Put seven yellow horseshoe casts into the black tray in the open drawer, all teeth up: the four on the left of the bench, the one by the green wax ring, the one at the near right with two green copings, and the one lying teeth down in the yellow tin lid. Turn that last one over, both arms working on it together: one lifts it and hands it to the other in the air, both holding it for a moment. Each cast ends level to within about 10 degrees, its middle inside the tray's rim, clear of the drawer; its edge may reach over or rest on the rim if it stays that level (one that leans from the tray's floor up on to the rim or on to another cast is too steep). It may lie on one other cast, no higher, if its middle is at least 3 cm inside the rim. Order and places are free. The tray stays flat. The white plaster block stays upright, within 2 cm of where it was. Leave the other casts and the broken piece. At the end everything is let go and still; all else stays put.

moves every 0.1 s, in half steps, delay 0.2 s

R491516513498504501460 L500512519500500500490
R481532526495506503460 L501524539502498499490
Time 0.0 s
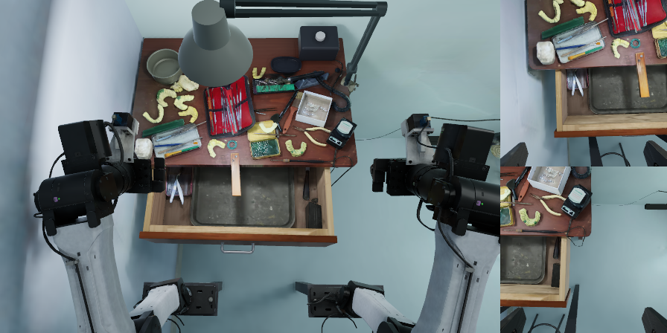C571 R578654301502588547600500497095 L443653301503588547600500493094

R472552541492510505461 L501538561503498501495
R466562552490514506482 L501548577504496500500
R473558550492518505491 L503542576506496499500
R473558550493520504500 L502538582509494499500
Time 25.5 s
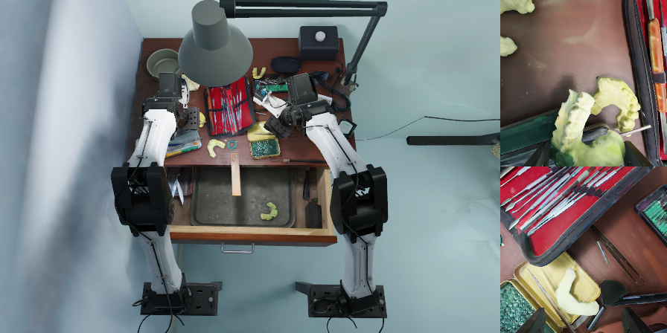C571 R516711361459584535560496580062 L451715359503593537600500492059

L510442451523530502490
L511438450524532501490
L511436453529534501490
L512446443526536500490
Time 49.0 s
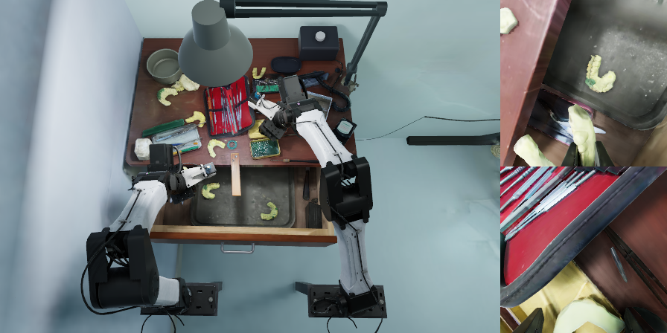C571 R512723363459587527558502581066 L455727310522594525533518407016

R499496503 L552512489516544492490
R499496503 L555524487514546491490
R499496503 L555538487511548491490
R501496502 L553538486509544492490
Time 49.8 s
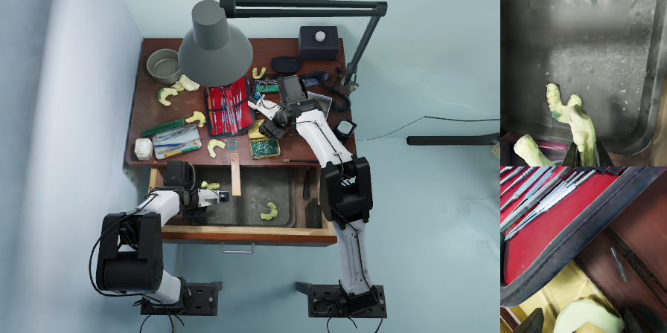C571 R512723363459587527558502581066 L465741303531593519498520402016

R499496503 L559546508506540491490
R499496503 L551532510506532491490
R499496503 L549526519508528490490
R499496503 L548516527510526489490
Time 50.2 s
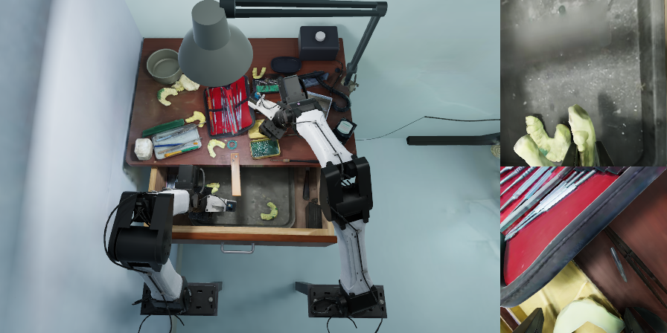C571 R512723363459587527558502581066 L470753300532594510482517403016

R499496503 L549518529508524490490
R499496503 L545518519505520490490
L539512513505516490490
R499496503 L535510511505514490490
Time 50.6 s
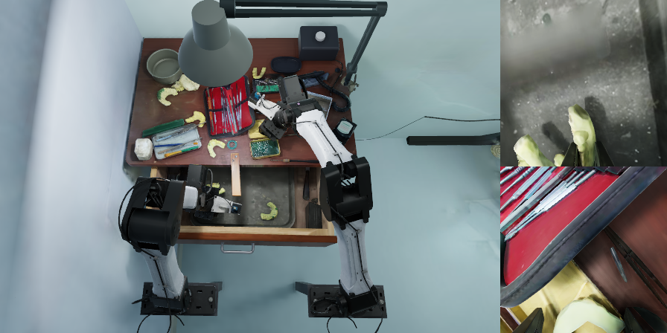C571 R512723363459587527558502581066 L474758303533594509475518405016

R499496503 L534506512505514490490
R501496502 L532502513505512490490
R501496502 L532500513505512490490
L531500511504510491490
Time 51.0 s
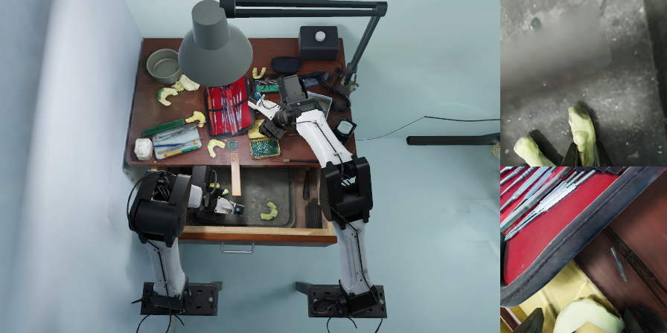C571 R512723363459587527558502581066 L475762303533594508472518406016

L530502510504510491490
L526500507504508491490
L523498502502508492490
L519498500500508493490
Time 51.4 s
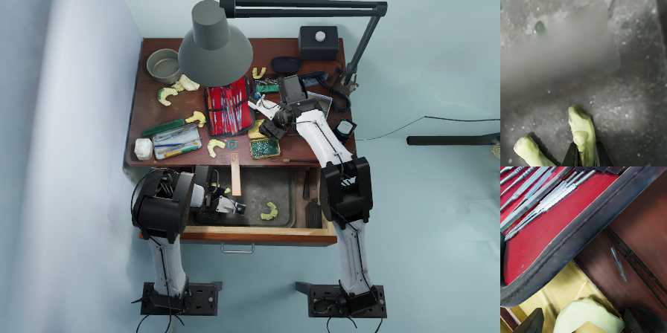C571 R512723363459587527558502581066 L477763304535593510472520406016

L517498497500508496490
L517498497500508496490
L517498497500508496490
L517498497500508496490
L517498497500508496490
L517498497500508496490
L514498496500506496490
L510498496498504497490
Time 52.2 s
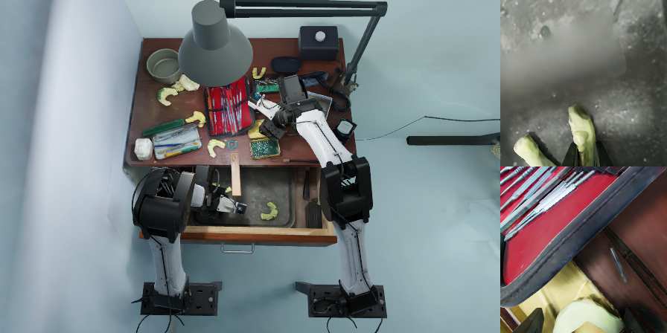C571 R512723363459587527558502581066 L478763305536593510471522407016

L506498494
L504498495
L504498495
L504498495
L504498495
L504498495
L502498496
L502498496
hold
